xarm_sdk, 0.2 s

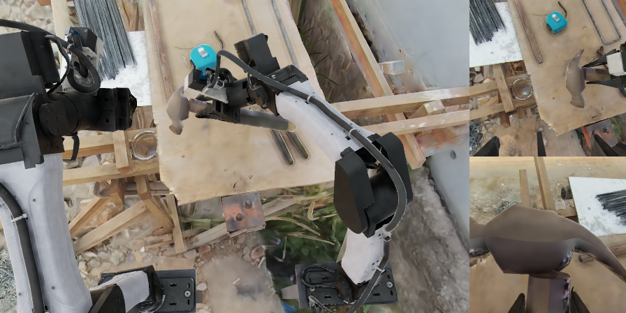R 390 93 192, 10 83 -56, 99 -4 11, 34. L 304 229 363, 61 -17 -78, -16 -98 9, 71. Camera -22 23 872, 39 0 -92, -4 -100 -1
right.set_servo_cartesian([389.6, 93.1, 192.0, 168.8, -55.5, 96.9])
right.set_gripper_position(313)
left.set_servo_cartesian([303.7, 229.2, 362.5, 173.3, -38.6, -5.0])
left.set_gripper_position(662)

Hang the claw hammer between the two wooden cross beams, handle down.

right.set_servo_cartesian([380.3, 93.6, 230.8, 164.3, -59.9, 101.7])
right.set_gripper_position(0)
left.set_servo_cartesian([306.5, 223.0, 372.5, 172.2, -41.0, -5.6])
left.set_gripper_position(653)
